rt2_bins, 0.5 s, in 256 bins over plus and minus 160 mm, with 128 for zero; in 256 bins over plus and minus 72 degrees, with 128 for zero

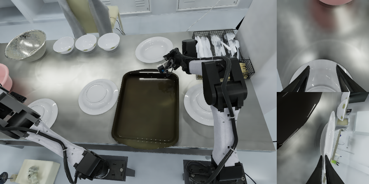R 580 -48 56, 63 63 -47, 32 33 89, 5. L 267 748 53, 15 45 -88, 94 -33 0, 63. Camera -24 -23 713, 49 15 -86, 7 -99 -13

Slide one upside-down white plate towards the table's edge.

0 50 135 166 132 126 130 255 117 98 118 123 130 128 83
